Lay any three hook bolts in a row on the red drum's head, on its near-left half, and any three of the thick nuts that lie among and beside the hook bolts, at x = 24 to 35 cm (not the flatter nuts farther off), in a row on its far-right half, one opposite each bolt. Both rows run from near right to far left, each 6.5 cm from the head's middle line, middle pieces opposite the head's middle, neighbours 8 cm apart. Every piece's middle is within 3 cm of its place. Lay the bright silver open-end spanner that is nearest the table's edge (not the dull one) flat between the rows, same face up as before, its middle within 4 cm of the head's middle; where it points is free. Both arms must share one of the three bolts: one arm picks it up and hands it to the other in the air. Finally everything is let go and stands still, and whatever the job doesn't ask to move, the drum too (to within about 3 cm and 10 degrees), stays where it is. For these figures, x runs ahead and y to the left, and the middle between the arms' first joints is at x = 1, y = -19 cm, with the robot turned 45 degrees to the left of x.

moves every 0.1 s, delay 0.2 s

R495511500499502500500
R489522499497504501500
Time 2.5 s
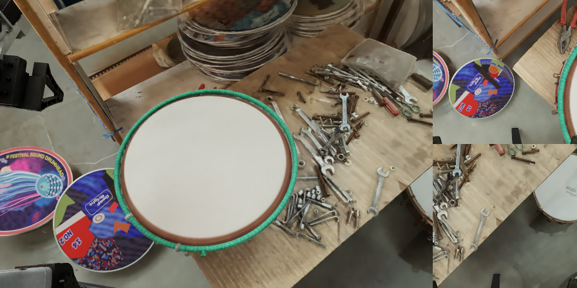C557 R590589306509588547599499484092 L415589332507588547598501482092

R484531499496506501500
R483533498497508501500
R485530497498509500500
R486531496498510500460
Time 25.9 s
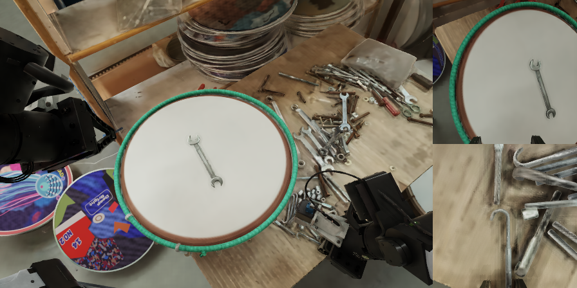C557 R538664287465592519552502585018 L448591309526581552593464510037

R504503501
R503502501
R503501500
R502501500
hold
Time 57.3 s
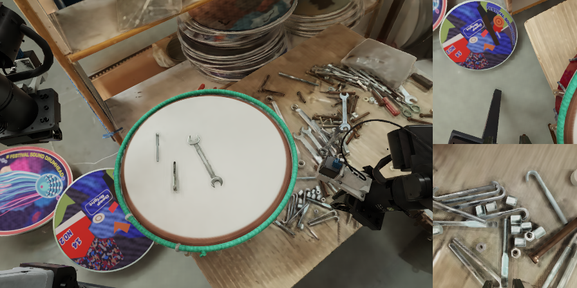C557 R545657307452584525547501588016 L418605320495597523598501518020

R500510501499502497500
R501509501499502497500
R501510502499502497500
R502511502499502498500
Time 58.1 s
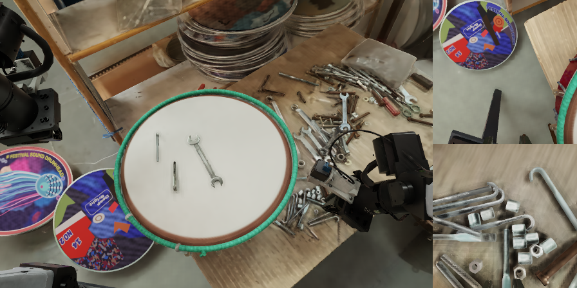C557 R543662308453584525549502587016 L418605320495597523598501518020

R504502501
R504502501
R503502501
R502501501
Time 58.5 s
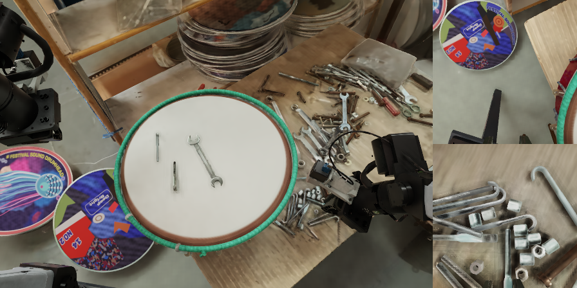C557 R543663308453585525549502587016 L418605320495597523598501518020

R502501501
hold
hold
R500499501500500500485
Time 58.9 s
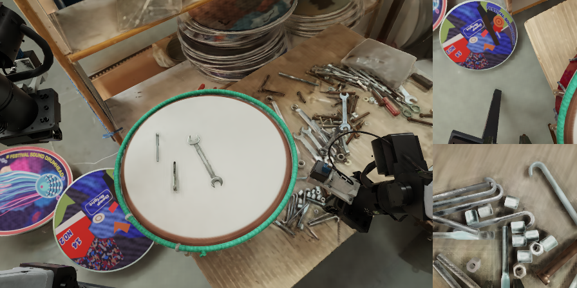C557 R544663308454585525550501587016 L418605320495597523598501518020

R500499501500500500485
hold
hold
hold
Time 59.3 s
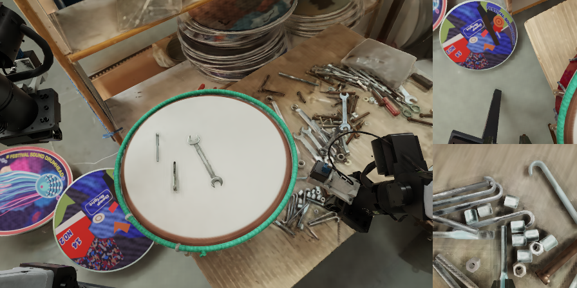C557 R544663308454585525550501587005 L418605320495597523598501518020

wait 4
R500482505506500500496
R499465509512500501496
R499453510513503502496
R499450510511505504496
R500445501506511505496
R501436495504515507496
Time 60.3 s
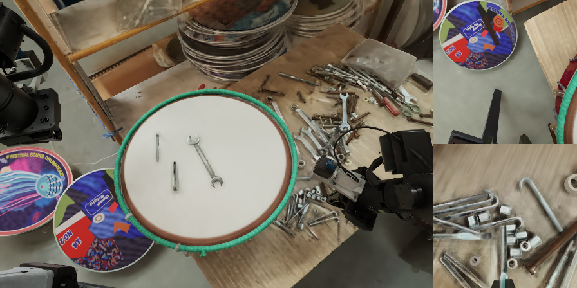C557 R544655309454583532551495586005 L418605320495597523598501518020

R497430490504519507496
R493429489504521507496
R484436484502523505496
R478441482500525504496
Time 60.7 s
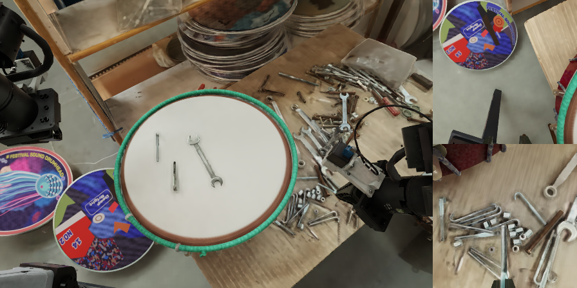C557 R543638304455581539562497578005 L418605320495597523598501518020

R473453486500525503496
R474463492501526502496
R475471495500526502496
R487479500501522501496
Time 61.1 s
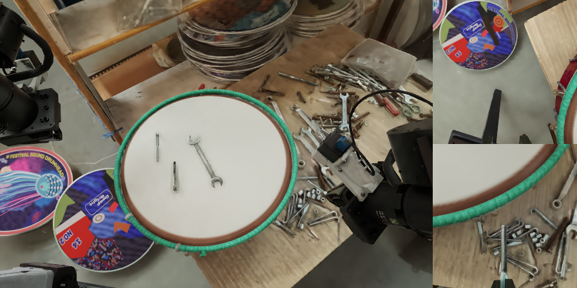C557 R532622296459580544573499569005 L418605320495597523598501518020

R484483503502522501496
R477486502502520501496
R467485500502519501496
R479485503503517502496
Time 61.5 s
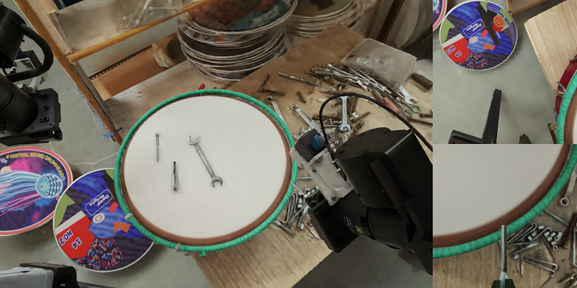C557 R523618293467581548582500557005 L418605320495597523598501518020

R478487504503518502496
R473489504503517502496
R463491503503516502496
R475492504503514502496
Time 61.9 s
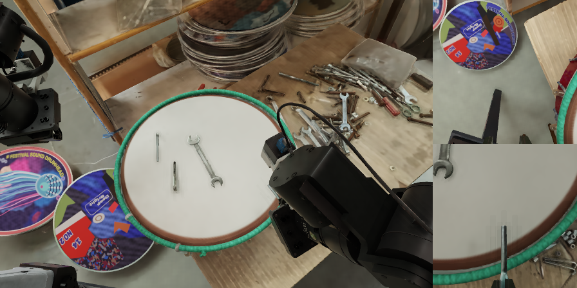C557 R512617292474583550588500547005 L418605321495597523598501518020

R475492505503514502496
R471493505503514503496
R461497504503514503496
R473497504503512502496
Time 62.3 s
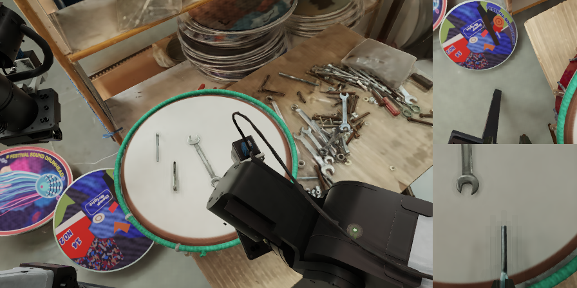C557 R502619291481584551593499537005 L418605321495597523598501518020

R476498505503512502496
R478496506503512503496
R475498506503511503496
R480499505503510502496
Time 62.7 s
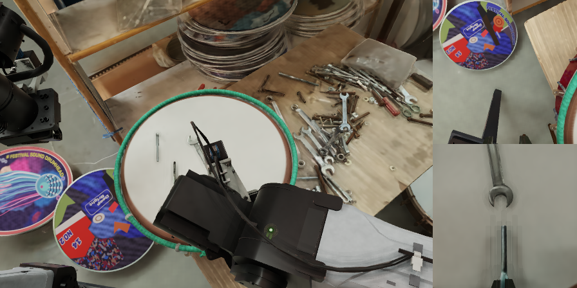C557 R491622291487585551596498528005 L418605321495597523598501518020

R483497504503509502496
R486495504503507502496
R488494504503506502496
R491495504503506501496
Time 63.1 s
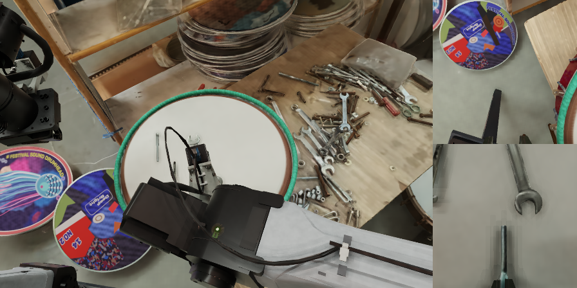C557 R485625292491586551598498520005 L418605321495597523598501518020

R492496504503506501496
R492497504503506501496
R493498504503506501496
R494499503503504500496
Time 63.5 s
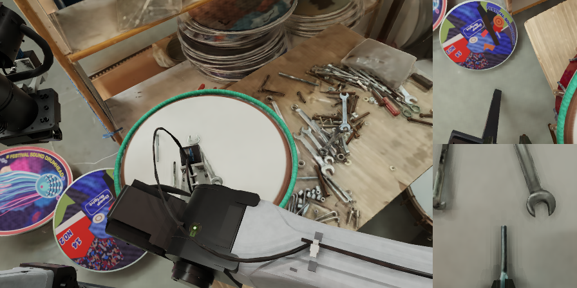C557 R482626292493586551599499515005 L418605321495597523598501518020

R497499502502503500496
R498499501
R499498501
R498498501
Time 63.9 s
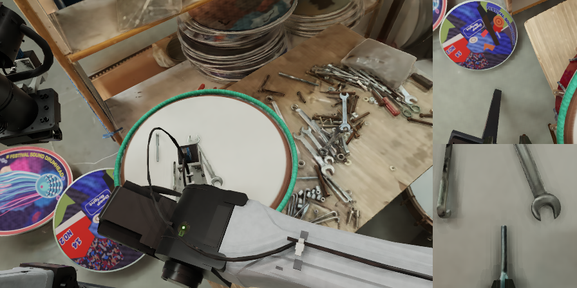C557 R481626293494585552599500511005 L418605321495597523598501518020

R498498501
R499498501
hold
hold
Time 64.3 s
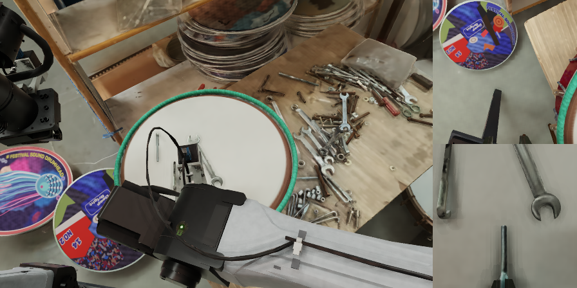C557 R480626293495585552599500510005 L418605321495597523598501518020

hold
hold
hold
hold
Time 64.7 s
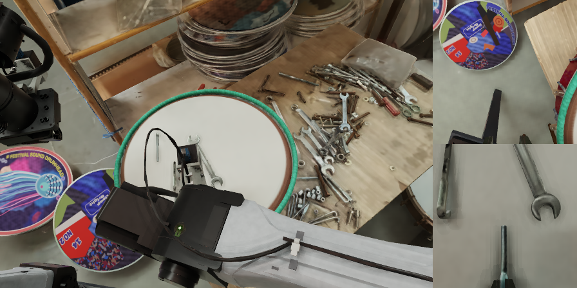C557 R480626293496585552599499510005 L418605321495597523598501518020

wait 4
R500499501501500500520
R499499500501500500520
R499499500501500500514
hold
hold
hold
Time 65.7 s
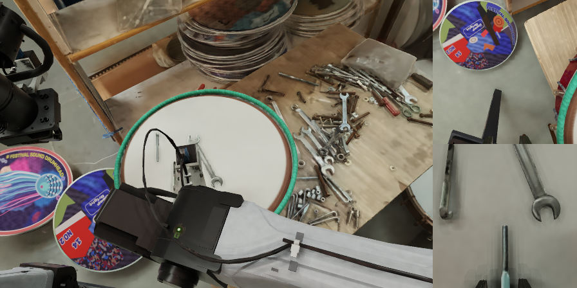C557 R480625293496584553599499510024 L418605321495597523598501518020

R504485499501500505500
R507468498503500510500
R520466497501497508500
R531468497498494504500
R542482498495492500500
R549495501493491496500
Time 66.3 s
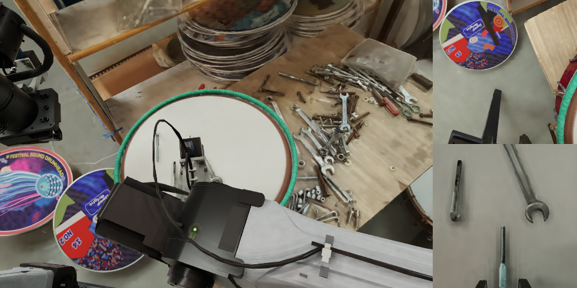C557 R482618292490583555599505511024 L418605321495597523598501518020

R548501501493491496500
R546502500494490496500
R547504500494490497500
R544506500494490497500
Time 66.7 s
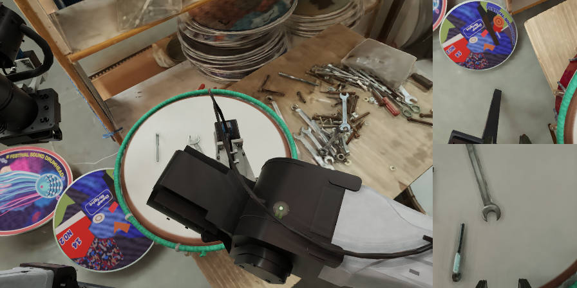C557 R495613294487585552599505516024 L418605321495597523598501518020

R544509500494490497493
R543512500494489497493
R542514501494489498500
R540516501494489498500
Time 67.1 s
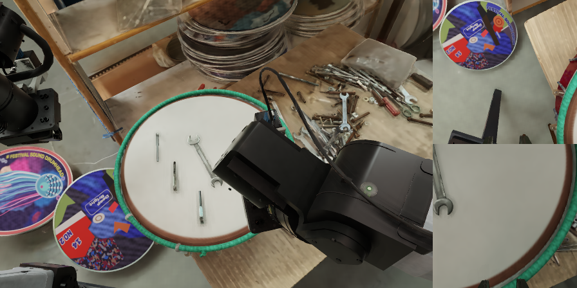C557 R510613296487587548598503521019 L418605321495597523598501518020

R538519500495488499500
R538521500495488499500
R536525500494487499500
R534527501495487499500
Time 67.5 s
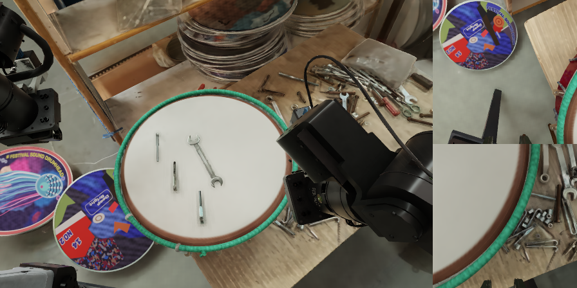C557 R525617298488589544597501525018 L418605321495597523598501518020

R532530501494486499500
R528533501495486499500
R523536502495485500500
R521538501495485500500
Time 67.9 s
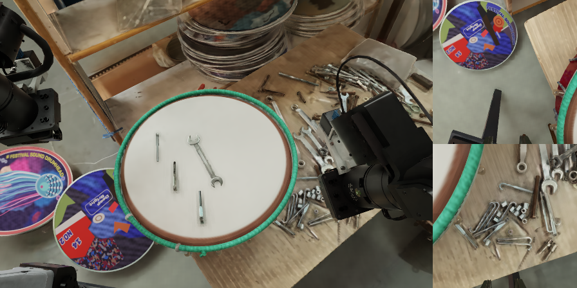C557 R538624301488591539595500530018 L418605321495597523598501518020

R514540501495486500500
R507541501494487500500
R502538499494489500500
R502533497495491500500
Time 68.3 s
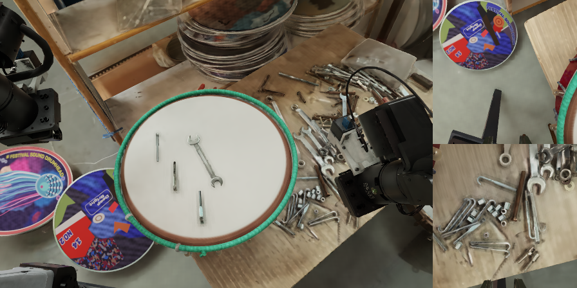C557 R545634305488593536593498538018 L418605321495597523598501518020

R501527496496492501500
R501521495496494502500
R500519494496496502500
R499518494497497503500
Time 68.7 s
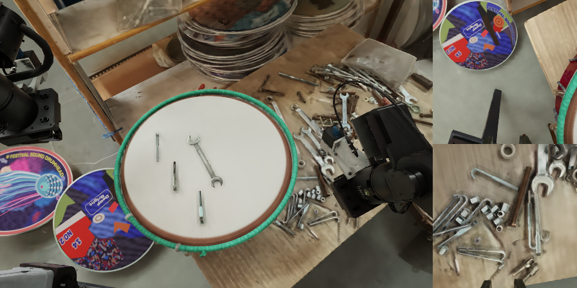C557 R546642307488594532590497544018 L418605321495597523598501518020

R498518494497498503500
R498518494497498503500
R498518494497498503500
R498518493497498503500
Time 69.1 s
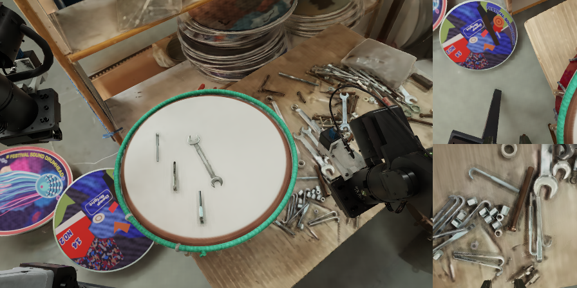C557 R546645308487594531589497546018 L418605321495597523598501518020

R498516492497498503500
R499513491497498503500
R499510491497498503500
R499509491497498503500
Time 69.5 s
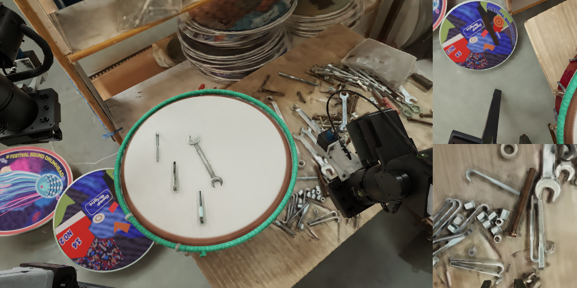C557 R546647309487594532589497546018 L418605321495597523598501518020

R499509492497498503500
R498509492497498503500
R499507493498499502500
R499504496
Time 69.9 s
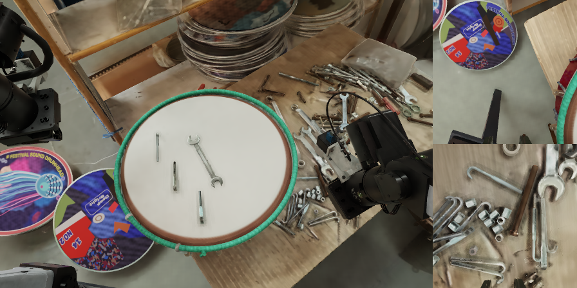C557 R546648308487594530589498546018 L418605321495597523598501518020

R500501498
hold
hold
hold
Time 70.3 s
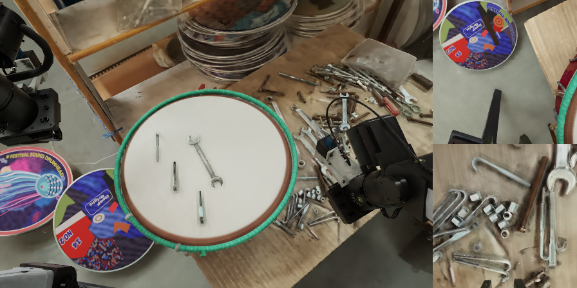C557 R545650306485595528588500547018 L418605321495597523598501518020

R498507504
R496515508500499500500
R496523507
R497526503497499499500
R497523502
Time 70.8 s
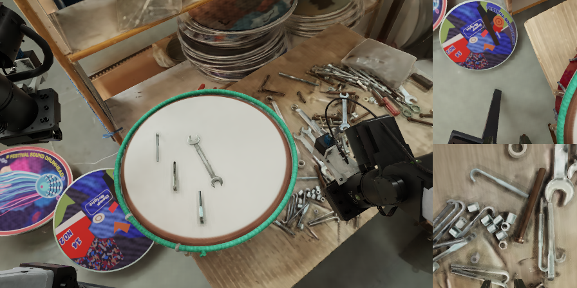C557 R545652309484594531588499547018 L418605321495597523598501518020

R497518502
R497515501
R497512499
R498511499
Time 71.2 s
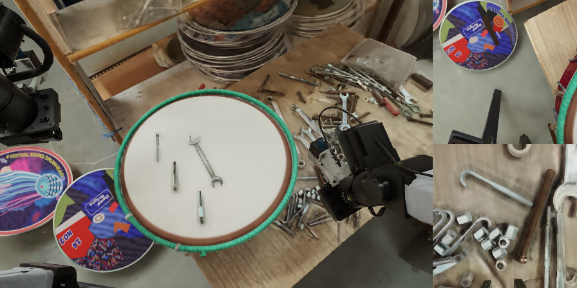C557 R544658311484594530588500547018 L418605321495597523598501518020

R498512499
R498512499
R498513498
R498510499
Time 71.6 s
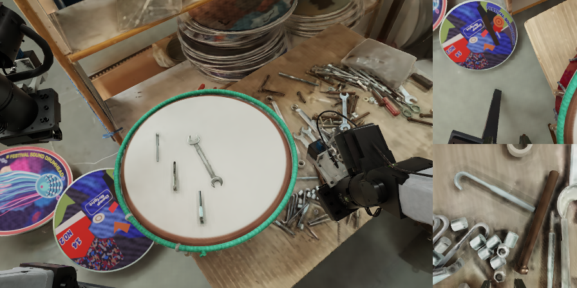C557 R544661312484594530588500547018 L418605321495597523598501518020

R499507498
R499505498
R499504498
R499504498
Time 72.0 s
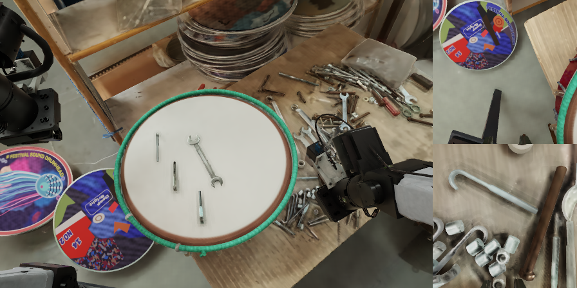C557 R544663312484594530588500547018 L418605321495597523598501518020

R499504498
R499503498
R499502499
hold
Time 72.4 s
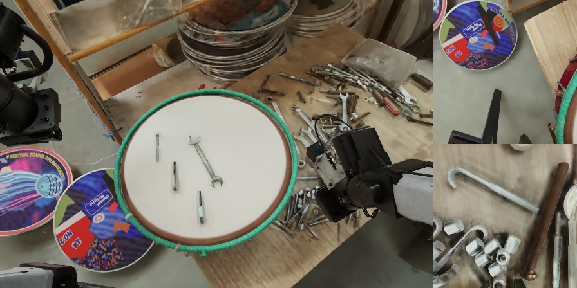C557 R544664312484594529588500547018 L418605321495597523598501518020

R499500499500500500483
R499500500500500500483
R499500500500500500493
R499499500500500500493
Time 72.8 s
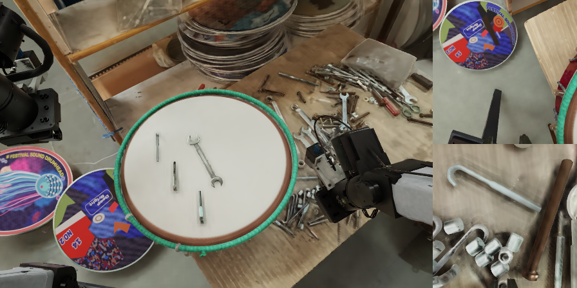C557 R544664311485595529588500548008 L418605321495597523598501518020

R500500500500500500493
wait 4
R499480506506500502493
R497461511512500504493
R496448514513501506493
R497445514510502506493
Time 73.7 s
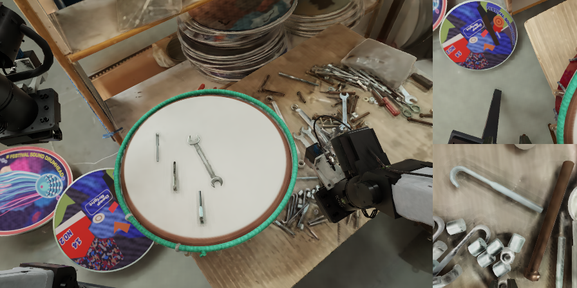C557 R543662312484594530588500548008 L418605321495597523598501518020

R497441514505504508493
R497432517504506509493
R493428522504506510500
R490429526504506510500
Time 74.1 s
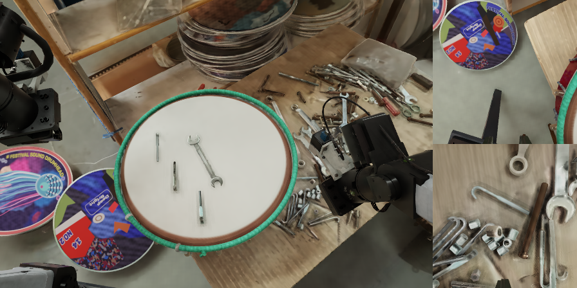C557 R543647312481592534589502546000 L418605321495597523598501518020

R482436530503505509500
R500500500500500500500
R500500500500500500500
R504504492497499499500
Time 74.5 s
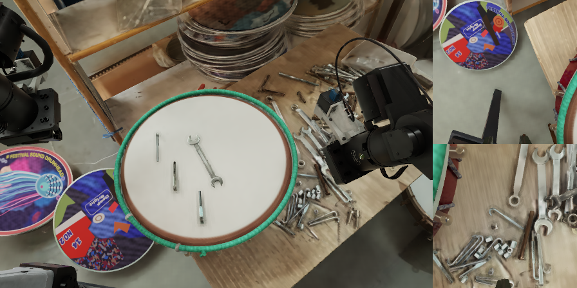C557 R539630320476589539591506542000 L418605321495597523598501518020

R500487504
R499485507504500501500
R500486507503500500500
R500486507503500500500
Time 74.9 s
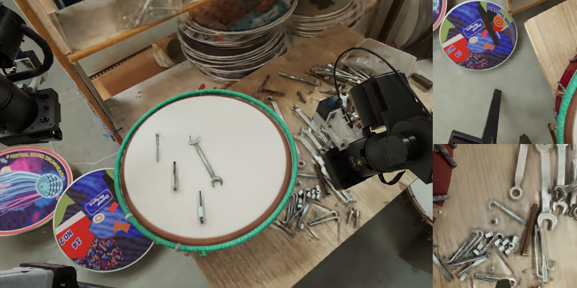C557 R540635316478592533591507542000 L418605321495597523598501518020

R500487508501504501500
R501492508499509502500
R503499507494516503500
R505503507490521504500
R506503509490524505500
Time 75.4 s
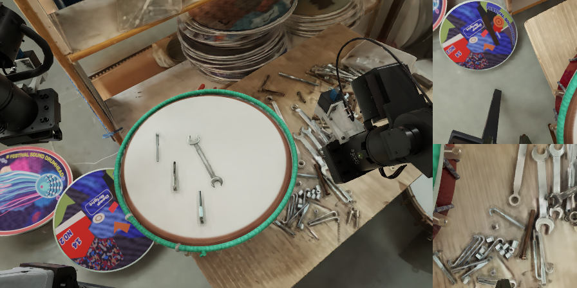C557 R540632318477591534592508538000 L418605321495597523598501518020

R506502510490526505500
R507502509490527505500
R508503510490528504500
R508503510489528504518
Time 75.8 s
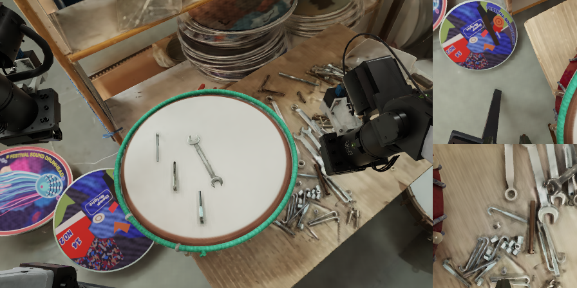C557 R540634319479594528597516518000 L418605321495597523598501518020

R507503510489528504518
R506502510490529504512
R504502509490529505500
R502501508490529505500
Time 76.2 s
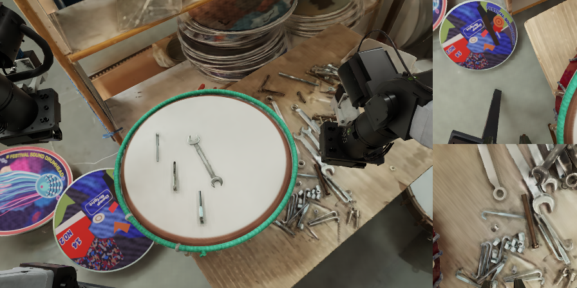C557 R541636321482596521597520490017 L418605321495597523598501518020

R501502507489528505500
R499502506489528505500
R497502506489528505500
R496502505489529505500
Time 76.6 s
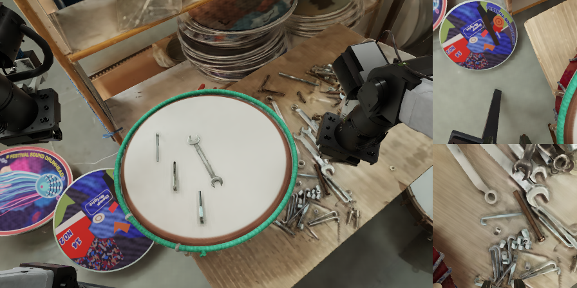C557 R541636323483598514591521463017 L418605321495597523598501518020

R494502505489529505500
R493503504489528505500
R492503503488528505500
R492504502488528505500
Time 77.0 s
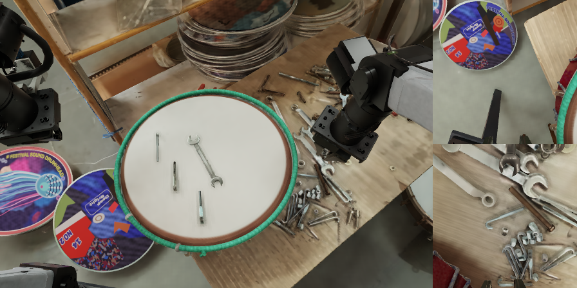C557 R540637325483598509577519439017 L418605321495597523598501518020

R491505502488528505500
R493507501488528504500
R494508501488528504500
R495509500491521502500
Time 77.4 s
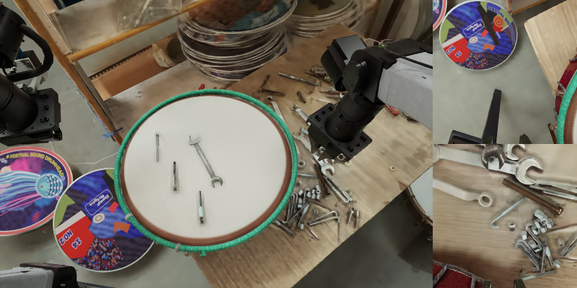C557 R537639326479598502554513417017 L418605321495597523598501518020

R496509500495513502500
R497509500497507501500
R497511499498504500500
R498514498497502500500
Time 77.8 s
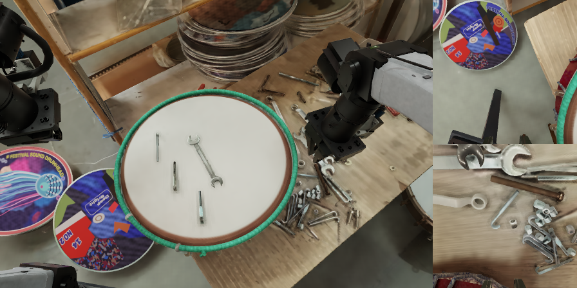C557 R536641326477597499540508409017 L418605321495597523598501518020

R498517495497501500500
R498517493496501499500
R499515492496500499500
R499512493496500499500
